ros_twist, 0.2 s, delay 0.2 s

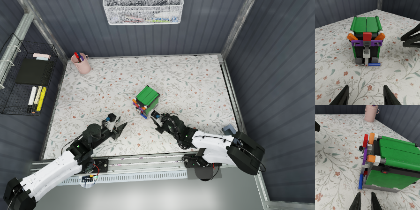R 219 -48 122, 66 66 -35, 75 -62 23, 15. L 196 117 133, 68 -65 -35, -69 -72 0, 48. Camera -146 -48 965, 46 -3 -89, -5 -100 0

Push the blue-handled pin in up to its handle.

right_twist: {linear: {x: -0.051, y: -0.045, z: 0.037}, angular: {x: 0.23, y: 0.10, z: 0.01}}
right_gripper: {position: 0.060}
left_twist: {linear: {x: 0.000, y: 0.000, z: 0.000}, angular: {x: 0.00, y: 0.00, z: 0.00}}
left_gripper: {position: 0.048}
